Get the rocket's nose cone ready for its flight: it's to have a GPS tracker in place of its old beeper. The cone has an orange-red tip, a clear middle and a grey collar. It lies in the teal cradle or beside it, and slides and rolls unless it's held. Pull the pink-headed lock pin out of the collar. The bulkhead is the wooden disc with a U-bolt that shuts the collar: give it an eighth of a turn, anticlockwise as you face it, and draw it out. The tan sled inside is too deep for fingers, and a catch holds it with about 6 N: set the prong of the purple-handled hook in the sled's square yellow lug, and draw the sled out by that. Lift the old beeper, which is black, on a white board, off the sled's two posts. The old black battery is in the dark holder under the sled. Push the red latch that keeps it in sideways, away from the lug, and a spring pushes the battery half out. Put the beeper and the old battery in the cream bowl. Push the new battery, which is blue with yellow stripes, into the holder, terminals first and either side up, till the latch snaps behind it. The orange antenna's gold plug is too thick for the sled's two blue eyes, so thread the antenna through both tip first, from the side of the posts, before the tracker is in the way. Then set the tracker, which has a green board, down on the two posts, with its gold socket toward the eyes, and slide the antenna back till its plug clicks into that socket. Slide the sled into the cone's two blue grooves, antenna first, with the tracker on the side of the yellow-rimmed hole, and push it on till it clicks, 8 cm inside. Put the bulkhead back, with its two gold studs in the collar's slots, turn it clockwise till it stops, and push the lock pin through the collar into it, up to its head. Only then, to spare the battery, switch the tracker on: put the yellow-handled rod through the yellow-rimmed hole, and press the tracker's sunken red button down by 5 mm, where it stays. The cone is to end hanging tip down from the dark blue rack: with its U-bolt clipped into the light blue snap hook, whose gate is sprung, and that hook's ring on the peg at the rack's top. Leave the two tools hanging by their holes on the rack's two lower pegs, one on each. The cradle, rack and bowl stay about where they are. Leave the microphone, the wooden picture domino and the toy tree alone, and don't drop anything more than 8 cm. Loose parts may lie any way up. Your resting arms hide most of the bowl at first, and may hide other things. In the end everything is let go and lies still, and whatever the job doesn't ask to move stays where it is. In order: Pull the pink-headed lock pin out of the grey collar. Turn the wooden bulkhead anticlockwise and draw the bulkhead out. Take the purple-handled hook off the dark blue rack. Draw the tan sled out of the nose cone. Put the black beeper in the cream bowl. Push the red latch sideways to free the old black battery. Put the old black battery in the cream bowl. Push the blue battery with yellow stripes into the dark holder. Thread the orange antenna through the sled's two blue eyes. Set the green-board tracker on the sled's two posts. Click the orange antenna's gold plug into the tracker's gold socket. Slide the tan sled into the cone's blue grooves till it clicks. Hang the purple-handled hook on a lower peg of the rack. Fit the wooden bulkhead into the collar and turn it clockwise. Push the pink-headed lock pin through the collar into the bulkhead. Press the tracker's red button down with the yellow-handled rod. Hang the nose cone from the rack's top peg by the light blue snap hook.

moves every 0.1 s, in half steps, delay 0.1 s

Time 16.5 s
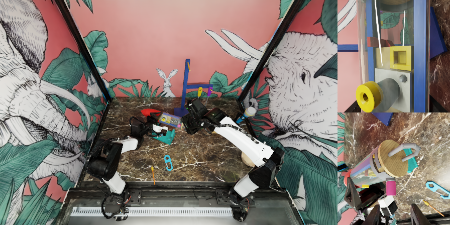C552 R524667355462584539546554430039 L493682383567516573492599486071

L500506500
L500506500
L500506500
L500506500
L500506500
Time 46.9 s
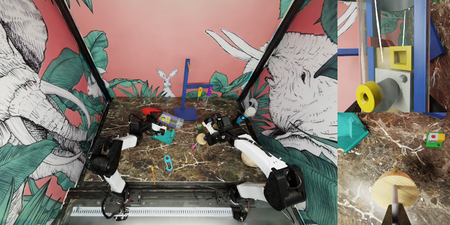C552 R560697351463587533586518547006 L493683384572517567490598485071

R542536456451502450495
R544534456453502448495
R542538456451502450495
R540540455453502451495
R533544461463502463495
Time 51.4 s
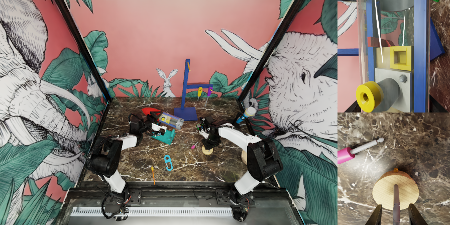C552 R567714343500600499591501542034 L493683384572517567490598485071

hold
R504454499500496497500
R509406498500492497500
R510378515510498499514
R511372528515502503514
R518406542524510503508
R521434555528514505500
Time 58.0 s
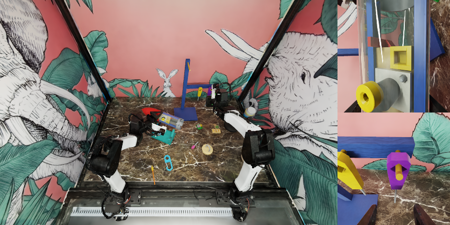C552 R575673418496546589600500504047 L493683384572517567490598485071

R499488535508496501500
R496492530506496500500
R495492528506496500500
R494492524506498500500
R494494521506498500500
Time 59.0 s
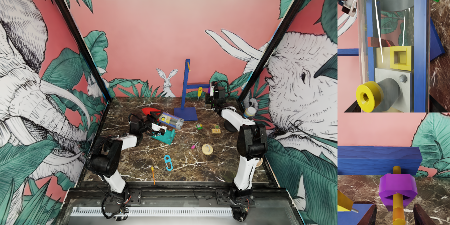C552 R576676427497545589600499504047 L493683384572517567490598485071

R498482510507500502500
R499482508507500502500
R499484508507500502500
R498484507507500502500
R498486507
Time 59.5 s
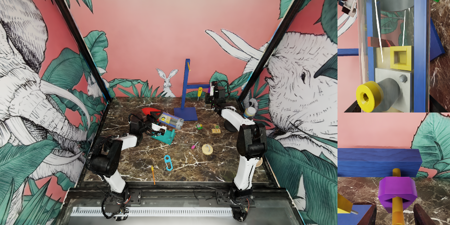C552 R576676427497545589600499504047 L493683384572517567490598485071

R498490504
R500494503
hold
hold
hold
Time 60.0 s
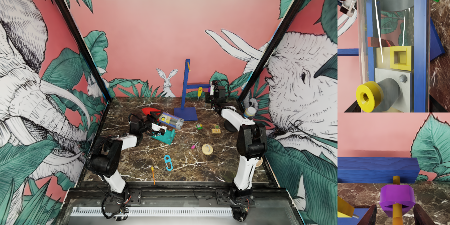C552 R576674428497542591600499504047 L493683384572517567490598485071

R500502500498500501460
R500502500498500501460
R500502500498500501472
R499502498499498498479
R499502498499498498479
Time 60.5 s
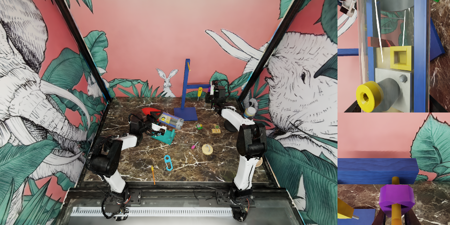C552 R576674428497542591600500504023 L493683384572517567490598485071

R500502497499500498479
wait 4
R501502489496500501490
R500502479493502501490 L500500497
R499496472496502501490 L499500498
R498490464500502500490 L499500498
R502488456
R506486455
R508484454
R508490448500506500490 L500500500502498499490
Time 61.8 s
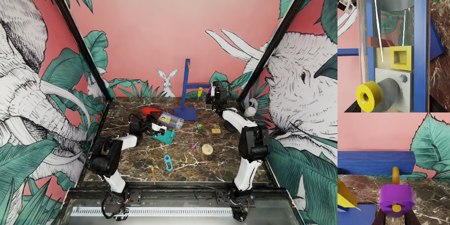C552 R576673424496542591600500504023 L493683384572517567490598485071

R508490433500506503490 L498498501
R507490420498506504490 L497496503503496497490
R500488418495508515490 L494498502503492497490
R492484423494508526490 L496500501503490497490
R488484434493512538490 L493500504505488496490
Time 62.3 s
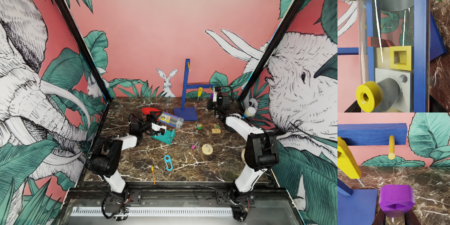C552 R577675412496546589600503502023 L493682384571516568491599486071

R486494438491514548490 L492496507506486495490
R484498442489516552490 L494490508509486495490
R483498443489518554490 L495488510509486495490
R480494443490518556490 L495490510507488496490
R482494442490518559490 L494492511506488495490
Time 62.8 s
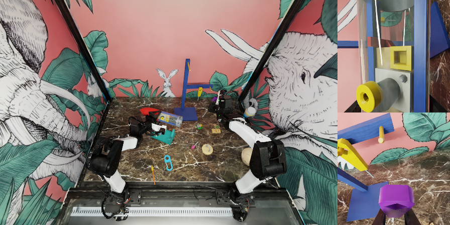C552 R576674403493550587595529491023 L491681385566513574494599488071

R483494443490518559490 L495494510506488495490
R483494443489518557490 L494494508508486493490
R484494445490520556490 L495496510508486493490
R484496445490520556490 L495498510506486495490
R483498443490518556490 L494498511506486495490
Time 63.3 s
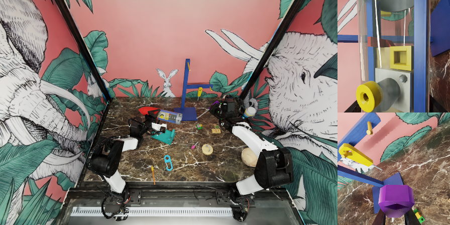C552 R574673394487551585579557477023 L490679386562507578498600492071

R484496445489518557490 L494502511505486493490
R484496445489518557490 L492504512505486493490
R484496445490518556490 L492506512505486493490
R484498445490518556490 L492508512505486493490
R483498446489518557490 L492508512505486493490
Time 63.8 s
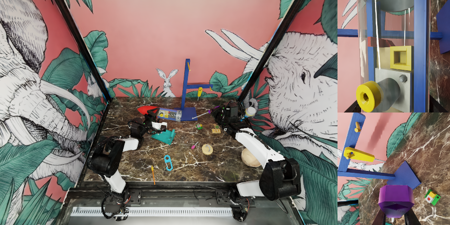C552 R572673386481551584553578465023 L489676388558502582502600496071

R482496449490518556490 L492508512505486493490
R482494449490518556490 L492506512505486493490
R484494451493520556490 L492504512506486492490
R485490455495520555490 L494504511506486492490
R477490464498520547490 L495508510505488493490
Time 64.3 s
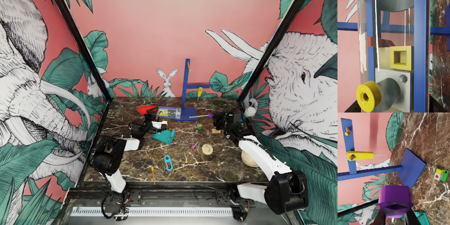C552 R570672377475549584520587455023 L488675389553497585506600500071

R469486476501518538490 L495508507503488495490
R465486488504512526490 L495510507502492496490
R475490495505510515490 L495510507502494499490
R484490500505508506490 L498514507
R487494500505506503490 L498514507
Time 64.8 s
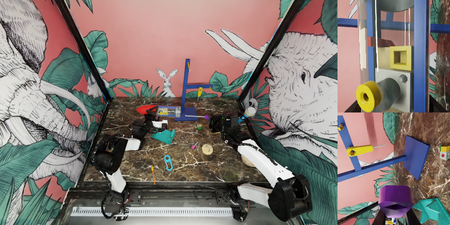C552 R563671373471546584502588452023 L488674390550494586508600502071

R487496500506506500490 L499514508
R487496503506504500490 L499512508500496503490
R487496503 L499510508
R490494504 L500504506
R494492502506504500490 L500504506
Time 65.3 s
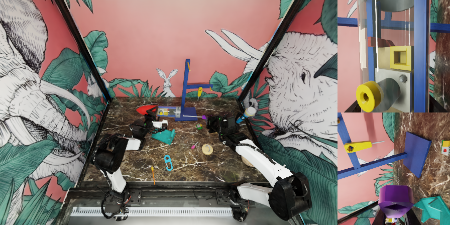C552 R560672373471546584501588452023 L488675390549494587508600502071

R498490504506504500490 L500504506
R503488503506504500490 L500504506
R503488503506504500490 L501504504
R503486503506504500490 L501502504
R503486503506504500490 L503496503
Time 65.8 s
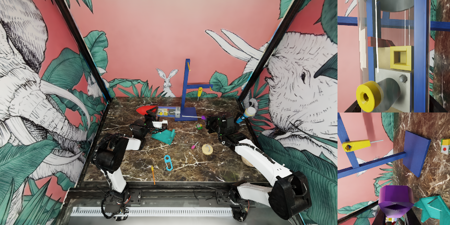C552 R559673373471547584501588452023 L487676391548496587507600501071

R503488503506504500490 L503494503
R500488503 L501492502
R501490502 L501494502
R500494500
R500496500
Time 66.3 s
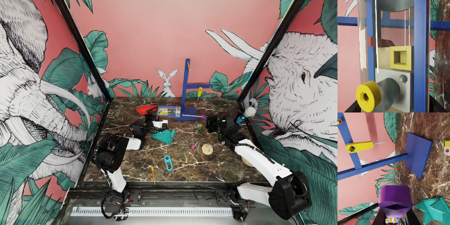C552 R560672374473545585500588453023 L488676391548495587507600502071

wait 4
R494498500
R487496500502498499490
R484496503
R484496506
R489496509503500500490
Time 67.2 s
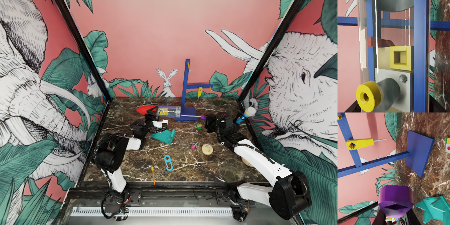C552 R558671373472544585501589454023 L488675391548495587507600502071

R489500509
R487504509
R481508509499500498490
R481508509
R487506509500500497490
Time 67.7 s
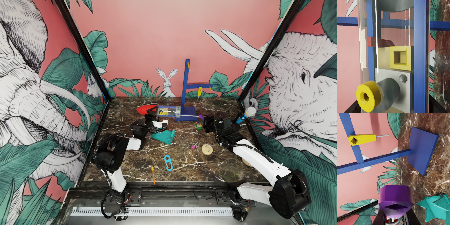C552 R555670374471543586501590456022 L488675391548495587507600502071

R488504510
R487504509500500500490
R482506510
R481506509
R485506510499500498490
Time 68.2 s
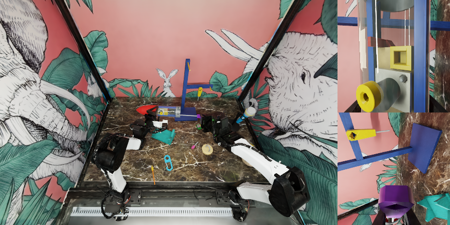C552 R551670374470542586501590456022 L488675391548495587507600502071

R485506507
R484506509499498498490
R481508509
R478508508
R482508507
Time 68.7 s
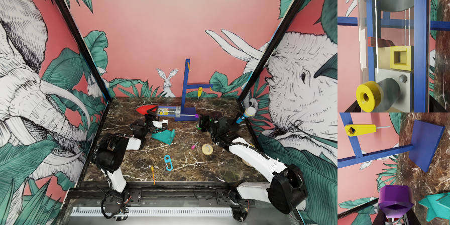C552 R549670374470542586502590457022 L488675391548495587507600502071

R484508506498498501490
R481508506
R478508505
R474510507
R474508507497496500490
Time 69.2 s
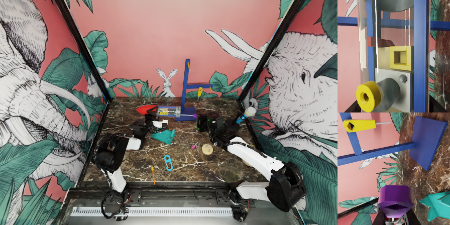C552 R546670375470541586501590457022 L488675391548495587507600502071

R474508507
R476508505
R477510504
R476510505
R476510505
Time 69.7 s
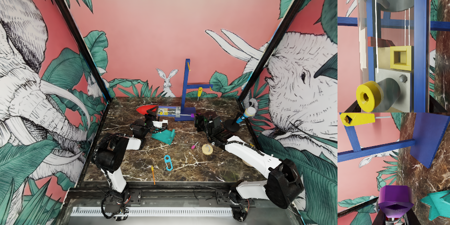C552 R543670375469541586502590457022 L488675391549495587507600502071

R473510505
R477510504
R477510504
R476510505
R473510505
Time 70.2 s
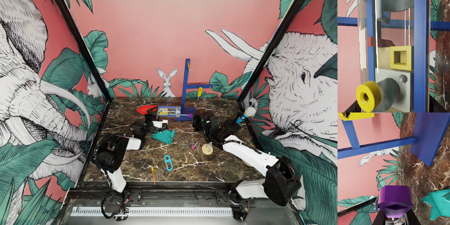C552 R540670376469541586502590457022 L488675391549495587507600502071

R478510505
R478510505496496501490
R478510505
R473510505
R477512504
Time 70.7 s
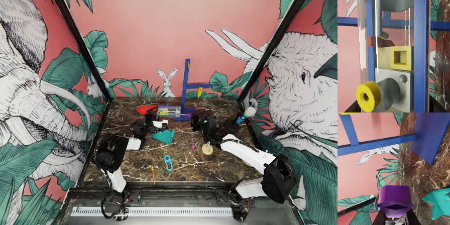C552 R537670376469541586501590457022 L488675391549495587507600502071

R476512502
R476512502
R473512502
R477512501497494500490
R483510502
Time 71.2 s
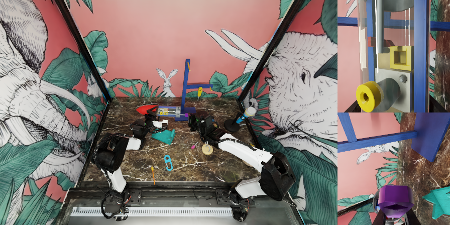C552 R534671376469542585501590457022 L488675391549495587507600502071

R486510502
R486510502
R486510502
R486510502
R487508500
R492508499
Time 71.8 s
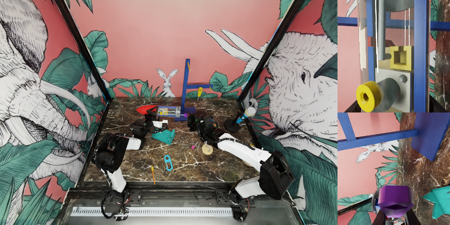C552 R533671377468542585501590457022 L488675391549495587507600502071

R496506498
R497504500
R499504498
R499504498
hold
R500504497
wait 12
R503504497496504495490
R507506496492508491490
R508506503495508491490
